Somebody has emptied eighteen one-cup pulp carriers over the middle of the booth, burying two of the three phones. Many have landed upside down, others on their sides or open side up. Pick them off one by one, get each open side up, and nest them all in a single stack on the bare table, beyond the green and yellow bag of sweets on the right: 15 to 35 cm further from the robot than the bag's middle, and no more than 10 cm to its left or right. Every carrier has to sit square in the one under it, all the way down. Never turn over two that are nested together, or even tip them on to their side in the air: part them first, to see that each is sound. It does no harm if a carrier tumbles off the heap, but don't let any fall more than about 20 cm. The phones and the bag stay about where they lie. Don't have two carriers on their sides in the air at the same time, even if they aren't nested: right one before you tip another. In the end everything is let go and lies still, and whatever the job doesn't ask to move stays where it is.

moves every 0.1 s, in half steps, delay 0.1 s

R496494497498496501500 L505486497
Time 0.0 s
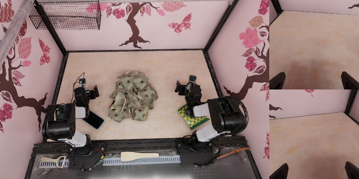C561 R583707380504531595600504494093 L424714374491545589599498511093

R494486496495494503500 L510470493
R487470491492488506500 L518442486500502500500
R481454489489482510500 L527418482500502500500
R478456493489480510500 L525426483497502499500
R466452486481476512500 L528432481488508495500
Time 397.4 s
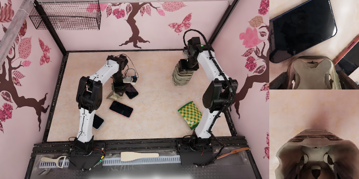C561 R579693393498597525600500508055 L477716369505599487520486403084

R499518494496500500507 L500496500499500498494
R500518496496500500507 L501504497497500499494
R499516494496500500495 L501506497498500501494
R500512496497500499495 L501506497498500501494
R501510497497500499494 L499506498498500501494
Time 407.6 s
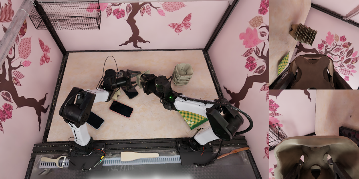C561 R511685373441531575503593464054 L509687375593512536497407537064

R500498500500500500508 L500498500500500500530
R507496496499500498508 L483498502500500500517
R515496490498498496508 L467500501
R528490488497492486508 L444500500499500503500
R539480484495486478508 L429500493499500507500
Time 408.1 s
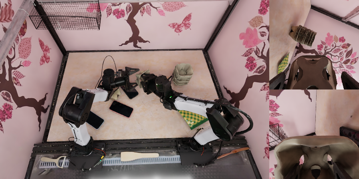C561 R511685373441532574504593463054 L506687377592512537497407537092

R549474486495478464508 L443500482496498518500
R551474490493472456508 L464504473491498527500
R556488487490468449508 L485510467486494539500
R564504481484464443508 L490516471482490545500
R575516475482462442508 L490522476481486550500
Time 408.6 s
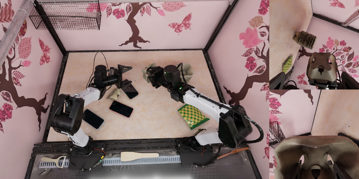C561 R521675377441542569523591465054 L496682376588522542505407537092

R581516474481462440508 L485528476481482555500
R585518472482460442508 L479540472479480556500
R586522470480460443508 L476542470479480556500
R559538466479466455508 L476540474482484543500
R561546465475466456508 L474536475483484542500
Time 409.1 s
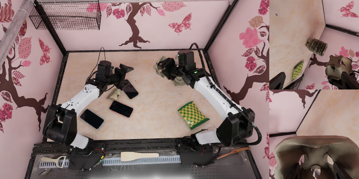C561 R538668380447560560554578469054 L495681373574548548527414544092

R566544466475466455508 L473534473484484544500
R555532472479472464508 L478526475488488538500
R566526475481472463508 L477520473489486539500
R570530471477468460508 L470522473488484542500
R555528472478472466508 L477520476490486537500
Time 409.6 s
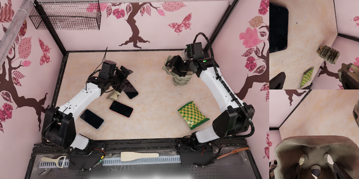C561 R551669381455575549575561474054 L492684370557566550541425552092

R564530472479472464508 L473522473489486539500
R569534467476470458508 L468528472487482545500
R579532475477468451508 L465532466485480550500
R589534477477468447508 L462538465485478555500
R584542471474466444508 L458552465482476557500
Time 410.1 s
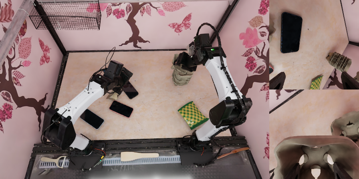C561 R564668384467585541589542485054 L490683366537577551552437557092

R578542467472466445508 L454562467479472560500
R568544465472466445508 L452568468479472560500
R562546464473468447508 L450566467480472562500
R549542464475474455508 L448562468482472561500
R536538466477480464508 L448560468483470563500
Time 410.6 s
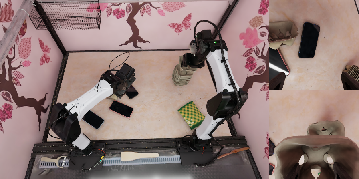C561 R576672385488594533599513501054 L487689362507588548561458568092

R524530468481488476507 L448558468484472565500
R516524469481494485507 L450558467484472565500
R509522469481496489508 L452546473486478552500
R507522470483498493508 L453540474488480547500
R505522470481498494508 L454532476490484541500
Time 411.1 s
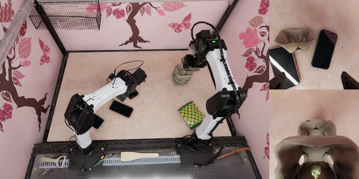C561 R580673384496595530600502507054 L484697359477588541560480577092

R502522470482500496507 L461532477490486541500
R502520472485500497507 L463534476489488539500
R501514479489500497508 L466530477490490534500
R497512486492500497508 L466528477490492532500
R497510490495500498507 L467526479491492531500
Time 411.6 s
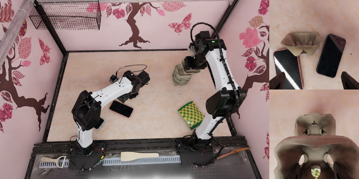C561 R580674382498597525600500507054 L482701358465586537557488581092

R497508495496500500507 L469528480490494532500
R501506497498500501507 L469526480490496530500
R500504500498500501508 L469520480491496527500
R501504502500500500508 L469514480492498524500
R501500502501500502507 L471514479491498522500
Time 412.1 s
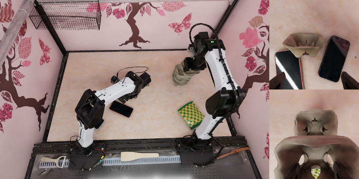C561 R580675380498597523600500508054 L482703358460584536555491583092

R501500502501500502507 L474514480491500522500
R499498503501500502507 L474514480491500522500
R499498503503500501508 L475514481492500520500
R501498502502500499507 L479510486492500515500
R502498504502500499507 L483504489494498510500
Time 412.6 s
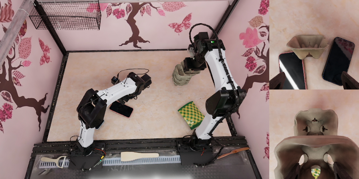C561 R580676380498597522600500508054 L480704357455582534555496583092

R502496504503500501507 L489504492496500506500
R499498503503500501508 L493504495
R499498503503500501508 L498504496
R498498501500500500507 L499502498
R500496500500500500507
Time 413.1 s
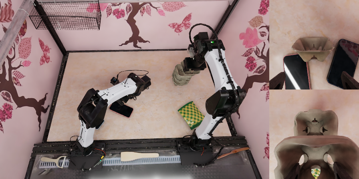C561 R580676381498597523600500508054 L478704356451581533555500583092

R500496500500500500507
R500496500500500500507
R500496500500500500507
R500496500500500500507
R500496500500500500507
R500496500500500500507
R500498500500500500507
R500500500500500500507
R500502500500500500507
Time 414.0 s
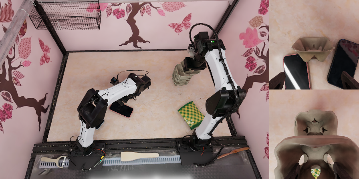C561 R580675381498597523600500508054 L478704356451581533555500583092

R500502500500500500507
R500508513500500500507 L497510504
R498512528500500500507 L494522505499498498500
R497528551500500500507 L485546514
R494536564501498497507 L481560521497498495500
R496532554502498499507 L481554521
R498534539504500498507 L485550523499498494500
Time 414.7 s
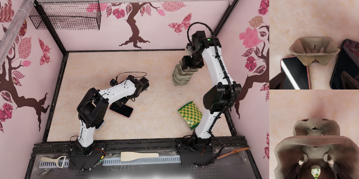C561 R580680387498598521600500508054 L475710356451581532555500584092

R499532525506500499507 L491548522
R499532521506500499507 L489550519
R498532514504500498507 L492542515
R499526512504500500507 L494536514
R500526509504500500507 L497532513
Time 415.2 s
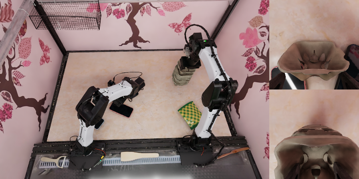C561 R579686391498598522600500508054 L472717359452582533554498584092

R500528504502500499507 L494530510
R499522503504500498507 L493530508
R500518504504500500507 L492530506
R501518502504500500507 L494528505
R501514502504500500507 L493528504
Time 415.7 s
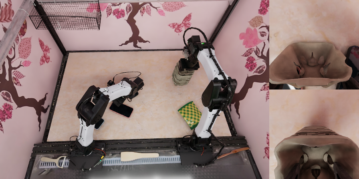C561 R579692392498598521600500508054 L471719361453582533555497584092

R501506502504500500507 L495522503496500500495
R500500500506500499507 L495520503496500500495
R499498498504500498507 L496518502496498500494
R501498497504500498507 L496516502496498500494
R501496493502500499507 L496516502494498501494
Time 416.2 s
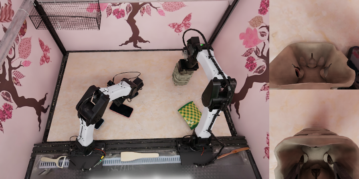C561 R579693393498597522600500508054 L471721361453582534555497584086

R501496493502500499507 L496516502496498500494
R501496493502500499507 L498512501496498500494
R501496493502500499507 L501504502496500497494
R500496496500500500507 L504500503498500496494
R499496498500500500507 L504498503499500498494
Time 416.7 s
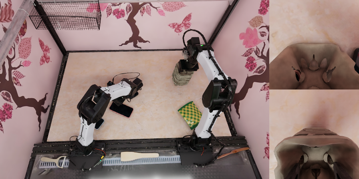C561 R579693392498597523600500508054 L470723361452582531554500584076

R499496498500500500507 L504498503501500497494
R499496498500500500507 L504498503502500499494
R499496498500500500507 L503498501502500499494
R500496500500500500507 L503498501502500499495
R499496498500498500507 L503498501500500500495
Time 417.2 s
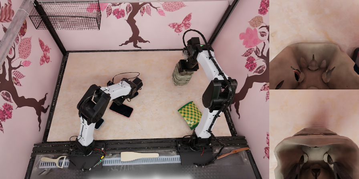C561 R579693392498597523600500508054 L470723361453583531554500584070

R500496500500498500507 L503498501500500500507
R500496500500500500507
R500498500500500500507
R500496500500500500507
R500496500500500500495
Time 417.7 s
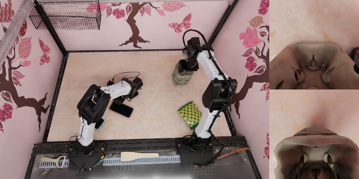C561 R579693392498597523600500508054 L471722362453583531554499584070

R500496500500500500495
R498498501502500499494
R498496505503500501494
R499496507504500500494
R499496507504500500494
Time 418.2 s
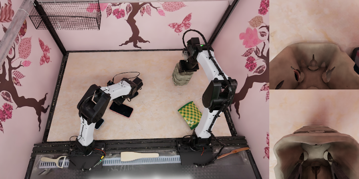C561 R579693391499598521600499508046 L470723361453583531554499584070

R500500500500500500500
hold
hold
hold
L504490498
L507480496
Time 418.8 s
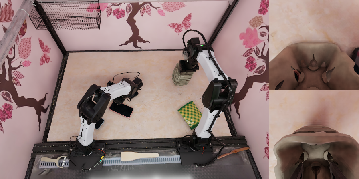C561 R579693391499598521600499508042 L470722361453583531554500584070

L515456490500502500500
L521434485
L520408478500514500500
L517386476502524499500
L510372470502536499500
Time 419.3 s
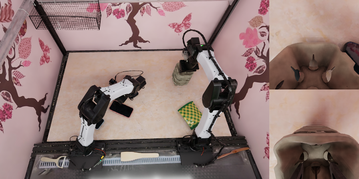C561 R579693391499598521600499508042 L474715360453582532557501582070

L510364470502546499500
L512380467500552500500
L513400464499554503500
L518424460500556504500
L520438456499556503500
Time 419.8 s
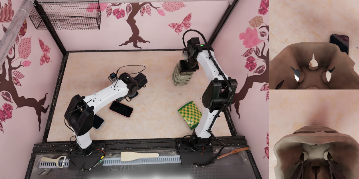C561 R579693391499598521600499508042 L478694354465583543577500564070

L520456452499556503500
L522468451501556502500
L524484450500556500500
L532492452501556497500
L535502455504556495500
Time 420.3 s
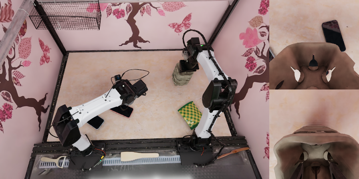C561 R579693391499598521600499508042 L481688344477583550594505534070

L539508458505556493500
L540516459504556491500
L544518462504556491500
L545524466505556488500
L546528467505556488500
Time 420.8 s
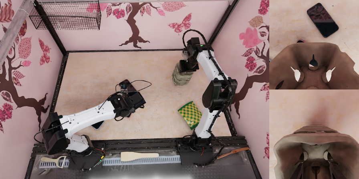C561 R579693391499598521600499508042 L486693333493585553600508500070

L544532471506556486500
L545532475506556486500
L546534481507556483500
L547532487507554483500
L545534495507544483500
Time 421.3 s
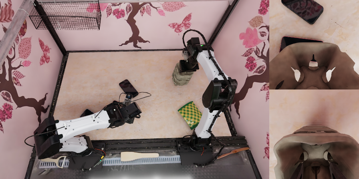C561 R579693391499598521600499508042 L488705326509587549594508468070

L543530501509532482500
L541524506510522479500
L536518509510514479500
L532514510509510482500
L531510511507506483500
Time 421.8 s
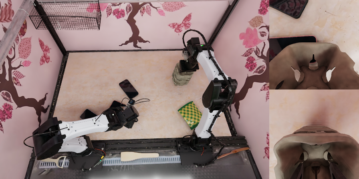C561 R579693391499598521600499508042 L490714324518587547588507454070

L528508511508504485500
L525506510506504486500
L522508509506504486500
L521508510507504487500
L520508508507502487500
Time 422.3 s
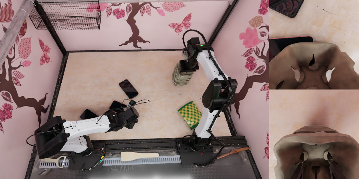C561 R579693391499598521600499508042 L491717324520586547588506453070

L521502510507502487500
L521494510507502487500
L519490511507502487500
L518490509507502487500
L518490509507502487524
